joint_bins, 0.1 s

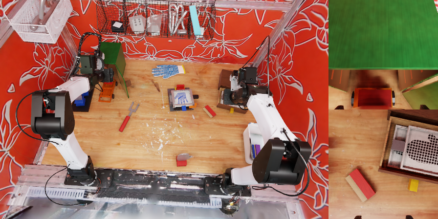R joints -1 84 68 -44 0 -1, 366 -307 169, 50 0 -87, 1 -100 1, 40. L joints 3 105 69 -5 6 0, 507 314 132, 76 -6 -64, -3 -100 6, 69. Camera -118 -13 857, 50 1 -86, 6 -100 2

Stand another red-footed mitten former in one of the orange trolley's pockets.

128 128 128 128 128 128 111 128 128 128 128 128 128 78
